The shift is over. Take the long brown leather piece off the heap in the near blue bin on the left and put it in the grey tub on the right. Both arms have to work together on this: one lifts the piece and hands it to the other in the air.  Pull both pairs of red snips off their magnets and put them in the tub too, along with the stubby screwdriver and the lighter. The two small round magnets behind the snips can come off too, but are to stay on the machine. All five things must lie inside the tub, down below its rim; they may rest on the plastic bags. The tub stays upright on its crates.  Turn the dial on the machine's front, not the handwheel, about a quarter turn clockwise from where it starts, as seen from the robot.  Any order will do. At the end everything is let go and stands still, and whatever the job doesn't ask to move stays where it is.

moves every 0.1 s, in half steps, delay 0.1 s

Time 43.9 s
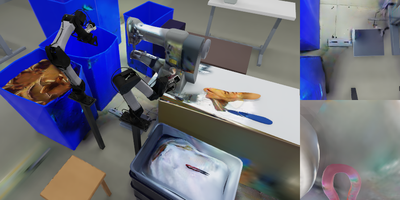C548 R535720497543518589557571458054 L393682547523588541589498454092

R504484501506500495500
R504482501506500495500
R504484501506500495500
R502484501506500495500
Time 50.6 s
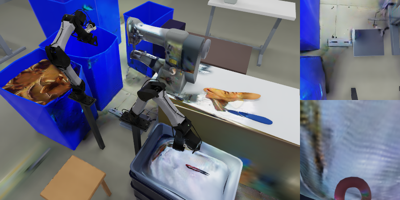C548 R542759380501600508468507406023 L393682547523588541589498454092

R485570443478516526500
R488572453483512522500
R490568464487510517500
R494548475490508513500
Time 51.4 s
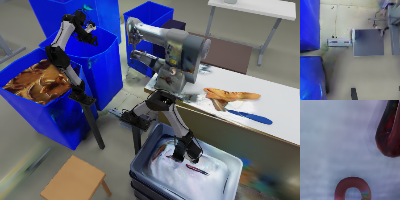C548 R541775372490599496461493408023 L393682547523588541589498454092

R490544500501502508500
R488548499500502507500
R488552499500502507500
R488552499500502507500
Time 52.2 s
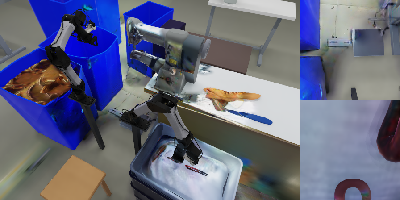C548 R541779372490599497461493408023 L393682547523588541589498454092

R490550500501502506500
R490550500501502506500
R490550500501502506500
R490550500501502506500
R490550500501502506500
R490548500501502506500
R490550500501502506500
R494526501500502503490
R500502500500500497490
R500504500501500498514
R500504500501500498514
R499506502501500498511
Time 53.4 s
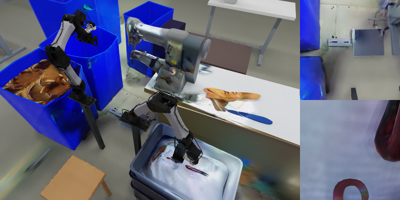C548 R541778370489599495461491408035 L393682547523588541589498454092

R501508508
R501508508
R501508508
R500462513
R501418518505502496500
R502382537508504493500
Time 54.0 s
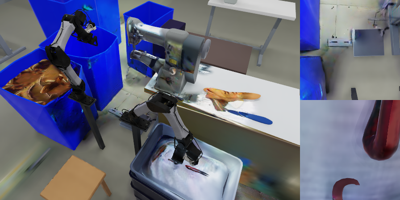C548 R542777370490599494461491408036 L393682547523588541589498454092

R502354560510506493500
R500352586515506494500
R495362605520506497500
R487382621524508498500
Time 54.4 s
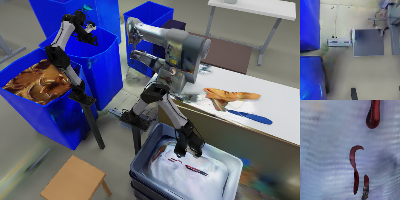C548 R545756377499600493460493409036 L393682547523588541589498454092

R483396633524510498500
R480416631523512500500
R474436626522512501500
R464456619521512506500
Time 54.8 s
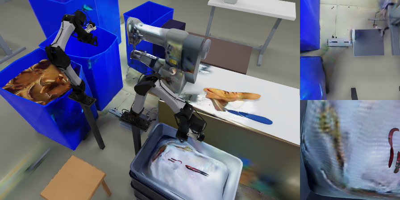C548 R549742393507600497459500409036 L393682547523588541589498454092

R461474586518510509500
R465476584517510508505
R469474587515510507505
R468470601516510505500
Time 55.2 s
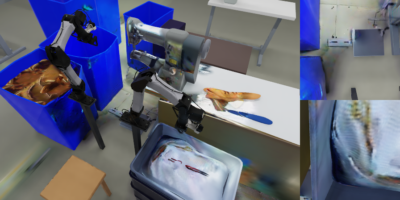C548 R548739404508600501456504410040 L393682547523588541589498454092

R469472582514508505500
R468474581514510505500
R467478583515510507500
R466478597515510507500
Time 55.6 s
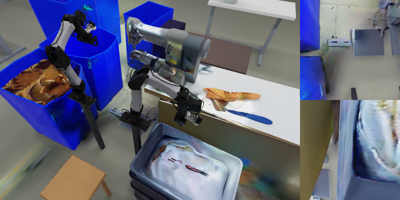C548 R548736416511599504455508411040 L393682547523588541589498454092

R468480578512508507500
R467478576512510507505
R466480577512512507505
R466478590511512506500
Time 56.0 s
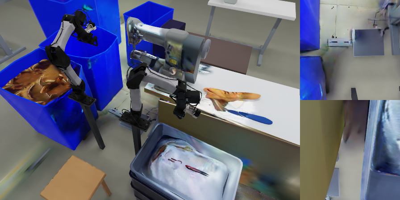C548 R549734428514599507454512412045 L393682547523588541589498454092

R465482572510508507500
R468480568510510507500
R469480570510512507500
R471478584509512505500
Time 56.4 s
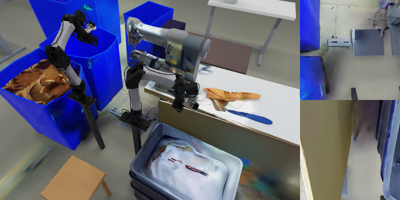C548 R548732439515598509453516413045 L393682547523588541589498454092

R473478565508508503500
R479476560507512500500
R485474562507512500500
R488474579507512498500
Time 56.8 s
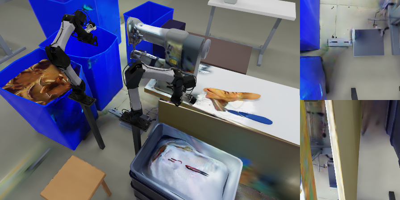C548 R546731451515598512452518414045 L393682547523588541589498454092

R494474561507508498500
R507484556506512495505
R519496557506514492505
R520506569506512492500
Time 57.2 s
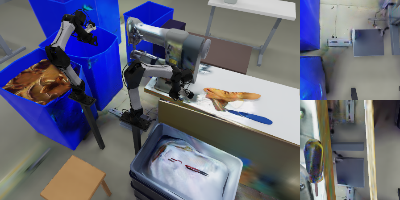C548 R545730462518597516451522416049 L393682547523588541589498454092

R516510555504510495500
R520518533502510497500
R523524520500510497500
R521530516498508499500
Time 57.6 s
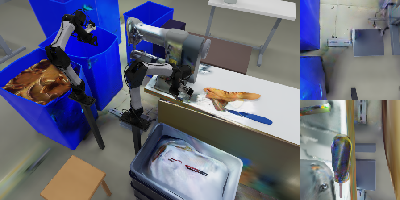C548 R548732471522596519451527418049 L393682547523588541589498454092

R513534513497508500500
R505532509496506502500
R502528507496504502500
R502526504
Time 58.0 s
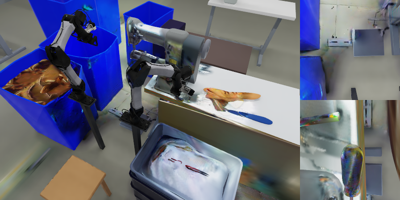C548 R551736474524595519449529419049 L393682547523588541589498454092

R500526503495504504500
R499526502496504505500
R499526502496502505500
R496522499496502505500
